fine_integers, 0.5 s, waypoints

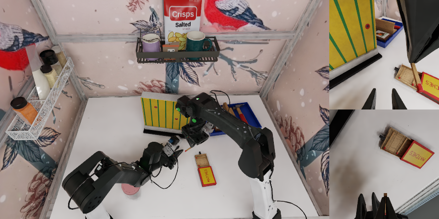R 302 -59 150, -13 3 -99, -82 -57 9, 3. L 303 -3 108, 58 -74 -35, -79 -62 1, 24. Camera -121 64 888, 65 0 -76, -2 -100 -1
30159,-5892,15007,27416,-14470,-2003,301,30333,-324,10832,20131,-9689,13867,2382

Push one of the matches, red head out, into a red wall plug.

32197,-4651,14767,28014,-14878,-1284,0,29340,-1077,10991,19593,-10010,13606,2366
